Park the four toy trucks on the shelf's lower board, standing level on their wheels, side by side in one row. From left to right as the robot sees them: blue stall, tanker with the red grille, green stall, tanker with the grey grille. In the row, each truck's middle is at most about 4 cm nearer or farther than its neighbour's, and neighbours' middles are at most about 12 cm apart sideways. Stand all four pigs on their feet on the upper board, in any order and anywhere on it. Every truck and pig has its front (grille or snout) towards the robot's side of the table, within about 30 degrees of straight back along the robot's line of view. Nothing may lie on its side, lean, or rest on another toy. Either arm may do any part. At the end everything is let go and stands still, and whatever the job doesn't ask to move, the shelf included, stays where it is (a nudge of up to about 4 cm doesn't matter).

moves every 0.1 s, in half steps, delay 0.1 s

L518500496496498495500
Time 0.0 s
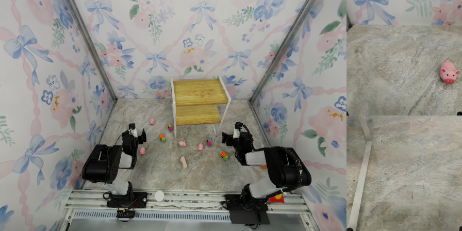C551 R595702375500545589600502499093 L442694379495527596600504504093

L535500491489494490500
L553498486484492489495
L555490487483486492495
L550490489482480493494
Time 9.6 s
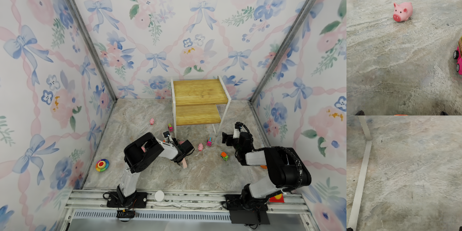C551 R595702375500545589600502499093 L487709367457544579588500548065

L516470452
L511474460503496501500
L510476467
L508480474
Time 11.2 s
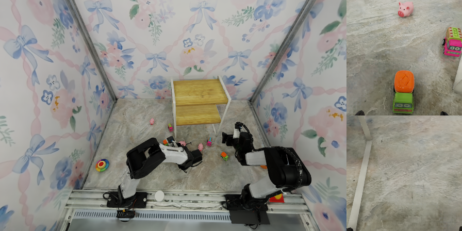C551 R595702375500545589600502499093 L494702354456545578586497550065

L501506497
hold
hold
hold
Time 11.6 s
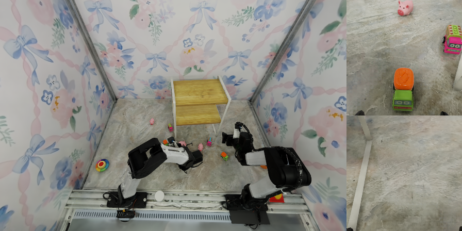C551 R595702375500545589600502499093 L494703354456545578587499550065

hold
L495504509
L489508516503502503500
L484514524
L477520528504502505500
L476520530506500504500
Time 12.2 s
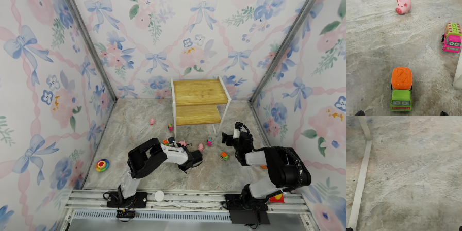C551 R595702375500545589600502499093 L494705355457545578587499549065

L482520528508502503500
L485522526508502503500
L486524523508502503500
L489518520508502503500
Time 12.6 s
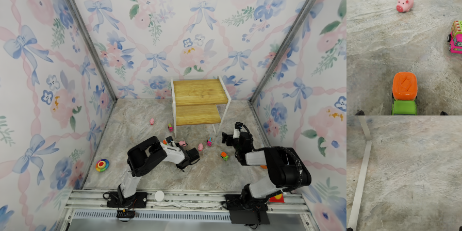C551 R595702375500545589600502499093 L491709358457545578587499549065

L490516517508502503500
L491512515507500501500
L489514514505500502500
L486512513506498504500
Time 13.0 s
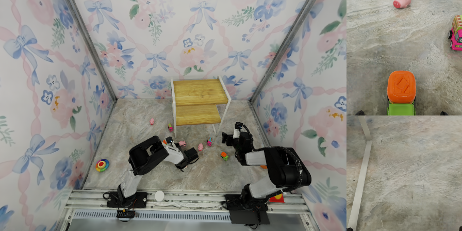C551 R595702375500545589600502499093 L491712360458544579588499548065

L483514512506498504500
L486514513506498504500
L485508511506500504500
L486502508505500502495
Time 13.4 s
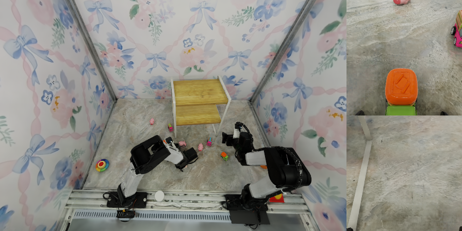C551 R595702375500545589600502499093 L491715360457544579588499548065

L487498506505498502495
L490496507505498502491
L490496507504498500491
L490496507504498500491
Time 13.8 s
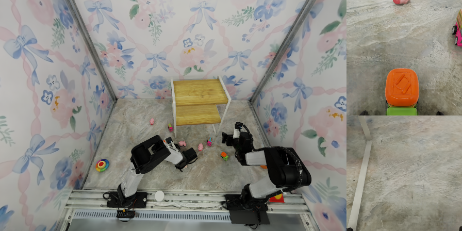C551 R595702375500545589600502499093 L490715361457543579588500548056

L491496504503498503491
L495498502503500501491
L496498502503500501491
L498498501501500502491
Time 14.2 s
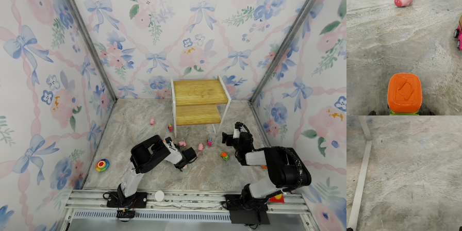C551 R595702375500545589600502499093 L489715361457542580588499548043

L500496500500500500491
L500498500500500500491
L500498500500500500491
L500498500500500500491
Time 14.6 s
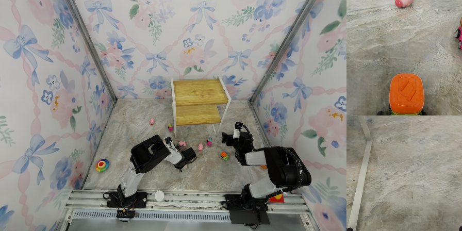C551 R595702375500545589600502499093 L489715361456542580588500548030

L500498500500500500491
L500498500500500500491
L500498500500500500495
L500498500500500500495
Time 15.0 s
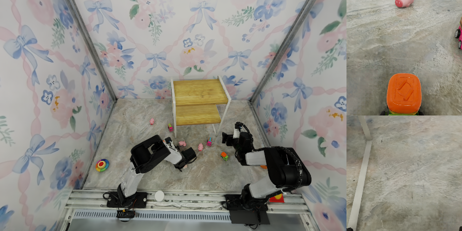C551 R595702375500545589600502499093 L489715361456542580588500548026

L500498500500500500495
L503498501500500500506
hold
hold
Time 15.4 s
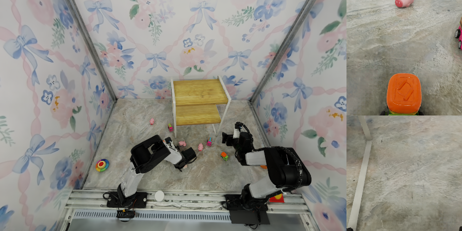C551 R595702375500545589600502499093 L489715361456542580588500548026

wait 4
L503498501
hold
hold
hold
L502482499
L502466499
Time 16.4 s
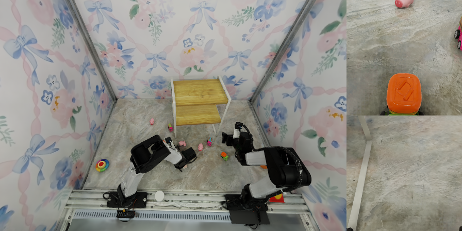C551 R595702375500545589600502499093 L489715361456542580588500548026

L507440497501502497500
L515420494
L536412493504512498500
L553414492503520501500
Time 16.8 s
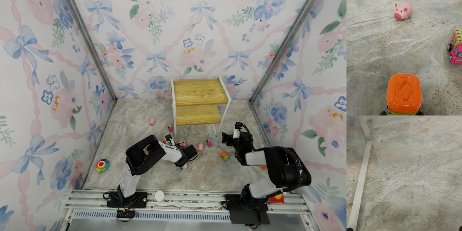C551 R595702375500545589600502499093 L490706362457542580588498548026

L564430492500528504500
L568440496501530506500
L573438503501532506500
L583430505503532503500
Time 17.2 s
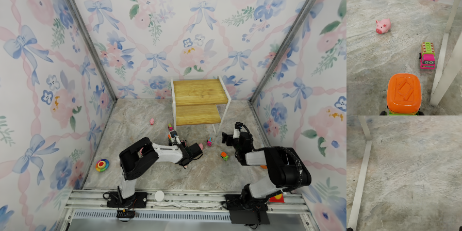C551 R595702375500545589600502499093 L499696361466541585593499537026

L590414506504534500500
L593404503505534496500
L586404502503532497500
L583408501503534497500
